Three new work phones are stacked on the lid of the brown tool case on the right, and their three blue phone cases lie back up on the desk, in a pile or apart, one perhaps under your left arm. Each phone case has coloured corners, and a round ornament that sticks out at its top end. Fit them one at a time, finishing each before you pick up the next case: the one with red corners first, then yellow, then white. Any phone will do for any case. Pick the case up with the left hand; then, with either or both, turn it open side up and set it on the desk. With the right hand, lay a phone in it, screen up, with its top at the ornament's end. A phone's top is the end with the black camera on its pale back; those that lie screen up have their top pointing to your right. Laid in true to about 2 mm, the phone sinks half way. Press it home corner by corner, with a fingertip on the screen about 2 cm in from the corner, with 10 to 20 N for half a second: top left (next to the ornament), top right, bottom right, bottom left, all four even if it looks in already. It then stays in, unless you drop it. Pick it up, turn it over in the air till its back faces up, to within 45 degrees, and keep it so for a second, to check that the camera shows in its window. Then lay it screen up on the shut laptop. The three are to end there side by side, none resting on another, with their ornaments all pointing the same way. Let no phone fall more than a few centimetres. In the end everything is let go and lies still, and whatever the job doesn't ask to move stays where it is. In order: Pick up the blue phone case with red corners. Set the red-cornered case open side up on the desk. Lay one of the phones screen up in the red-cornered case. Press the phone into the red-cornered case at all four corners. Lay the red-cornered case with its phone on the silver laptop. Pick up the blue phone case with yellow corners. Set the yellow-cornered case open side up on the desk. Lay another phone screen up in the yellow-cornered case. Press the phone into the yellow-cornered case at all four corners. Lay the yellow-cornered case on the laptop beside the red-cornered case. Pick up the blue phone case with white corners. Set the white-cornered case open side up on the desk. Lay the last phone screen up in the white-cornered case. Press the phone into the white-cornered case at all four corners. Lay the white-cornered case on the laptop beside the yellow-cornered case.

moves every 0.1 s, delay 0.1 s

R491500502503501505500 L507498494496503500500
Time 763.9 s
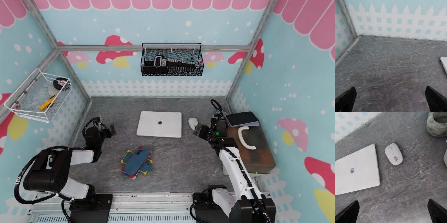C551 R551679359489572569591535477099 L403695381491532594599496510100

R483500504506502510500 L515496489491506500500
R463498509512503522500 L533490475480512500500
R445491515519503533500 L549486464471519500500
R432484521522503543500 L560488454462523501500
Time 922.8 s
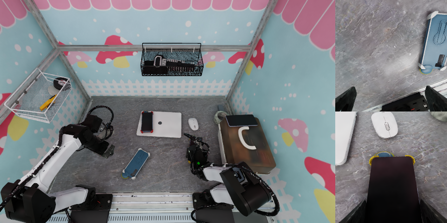C551 R545717350511562578599500487087 L418688333508599514590499457100

hold
hold
hold
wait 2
R499499499
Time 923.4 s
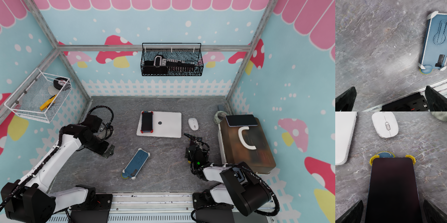C551 R545717350510562578599500487087 L418688333508599514590499457100

R500496499
R500489501498500500500
R500483502496500499500
R499483509487499499492
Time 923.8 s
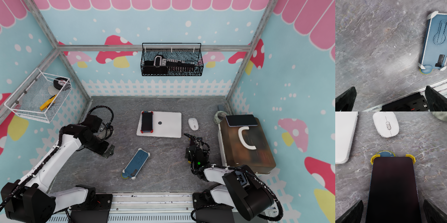C551 R545715350509563577599500488087 L418688333508599514590499457100

R498487514479499498492
R499499515468499498484
R498511510460497499484
R499518505455498501484
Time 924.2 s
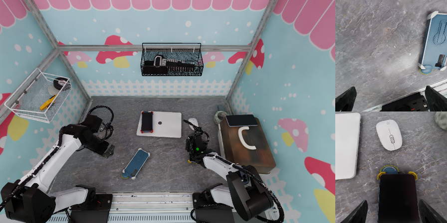C551 R544709360509577563599498488067 L418688333508599514590499457100

R499517501453499503484
R497515498454500506484
R497512495455501508484
R498511488462502508484
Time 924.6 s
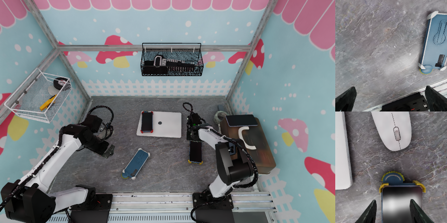C551 R543711369505596529599498488043 L418688333508599514590499457100

R499509483468502506484
R499507478477501504484
R500504481484500502484
R501503485490500501485
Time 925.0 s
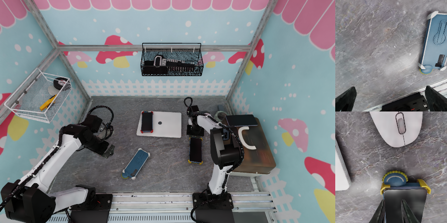C551 R542713367501600508599500486018 L418688333508599514590499457100

R501502491493500501488
R501502495495501500491
R502502496496501500494
R502502497497501500500
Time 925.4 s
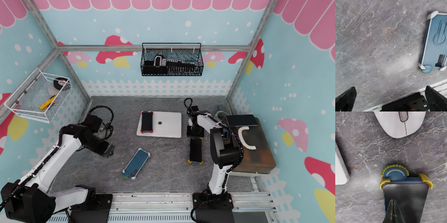C551 R542713366500600504599501486000 L418688333508599514590499457100

R502502498
hold
hold
hold
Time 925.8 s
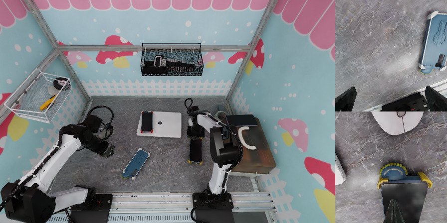C551 R543713365500600502599500486000 L418688333508599514590499457100

hold
R500503500
R500507499499499500500
R500513498
R501519497497499500500
R501521497
R501521496
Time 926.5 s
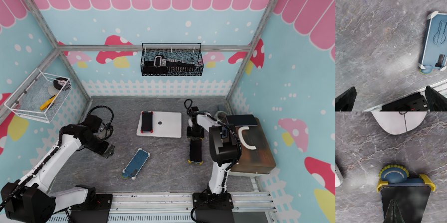C551 R543717365500600500599500486000 L418688333508599514590499457100

R501518495
R501517495
R501519495
R501521495
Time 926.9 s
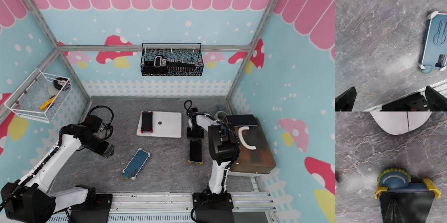C551 R543718365500600500599500486000 L418688333508599514590499457100

R501522495
R501523495
R501524495
R501524495
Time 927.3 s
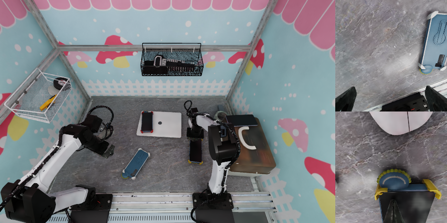C551 R543718365500600500599500486000 L418688333508599514590499457100

R501524495
R501524495
R501524495
R501524495
R501524495
R501524495
R501524495
R501524495
R501524495
R501515495
R501506495
R509496494
R516485493
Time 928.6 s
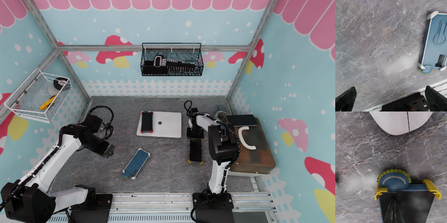C551 R543718365499600500599501486000 L418688333508599514590499457100

R526487492
R530489493
R522491496
R511499495502497500500
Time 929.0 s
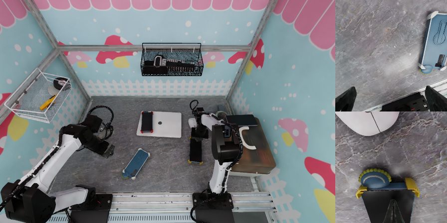C551 R551717364499600498599501484000 L418688333508599514590499457100

R503507494501497500500
R500506495501497499500
R500507498502498499500
R500509498
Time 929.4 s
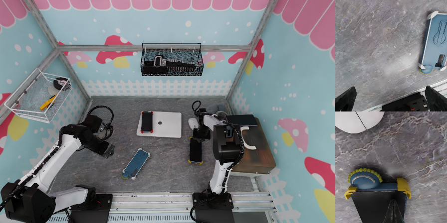C551 R552718363499600497599501485000 L418688333508599514590499457100

R500512497
R500512497
R500515497
R500518498
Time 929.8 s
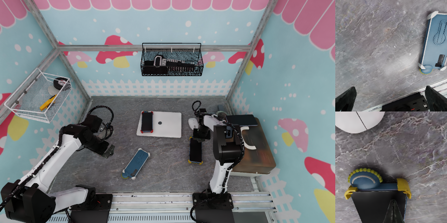C551 R552718363499600498599501485000 L418688333508599514590499457100

R500520497
R500521497
R500522497
R500523497
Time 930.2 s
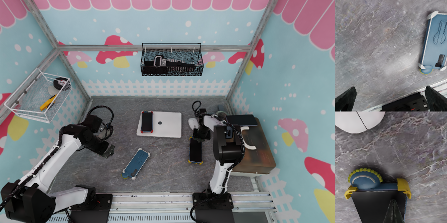C551 R552718363499600498599501486000 L418688333508599514590499457100

R500523497
R500522497
R500522497
R500522497
R500522497
R500523497
R500523497
R500522497
R500522497
R500522497
R500515497
R500507497
R499497492
R498486486
R496486472
R495486459
R495489455
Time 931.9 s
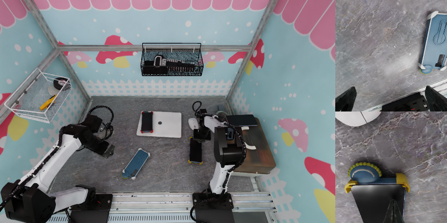C551 R552716358499600499599501486000 L418688333508599514590499457100

R494493455
R494496456
R494498457
R494499461
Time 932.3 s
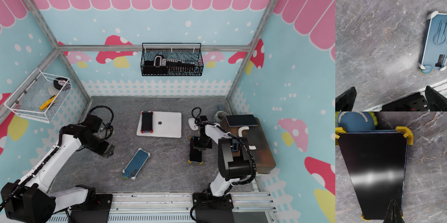C551 R550714343499600497599501487000 L418688333508599514590499457100

R495501467
R496502472
R497507483
R498511491
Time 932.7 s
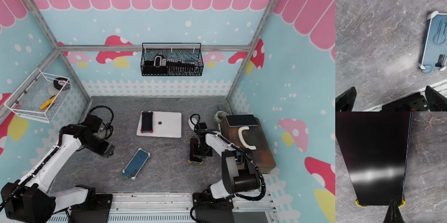C551 R548715334499600497599501487000 L418688333508599514590499457100

R499510496
R499511498
R499512499
R500514497
